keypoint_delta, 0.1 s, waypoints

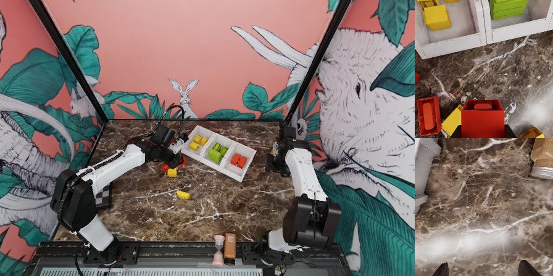R 295 724 416, 5 97 23, 98 -1 -18, 55. L -121 732 467, 37 86 34, 72 -4 -69, 30. Camera 887, 1 77 63, 100 -1 0

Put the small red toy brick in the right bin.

R500499501501501499501501499 L530492510470506520514502478
